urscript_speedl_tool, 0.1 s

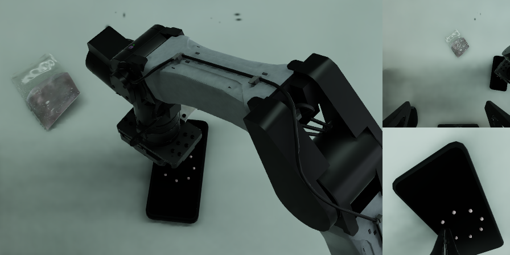R -42 793 368, 2 100 -3, 80 -3 -60, 3. L -276 516 336, -4 89 45, 100 2 4, 95. Camera 823, 0 88 47, 100 0 0

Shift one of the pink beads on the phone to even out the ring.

speedl(in_tool([-0.015, 0.006, 0.004, 0.00, 0.00, -0.41]), a=5) # right
rq_move(255) # right
speedl(in_tool([0.000, 0.000, 0.000, 0.00, 0.00, 0.00]), a=5) # left
rq_move(0) # left
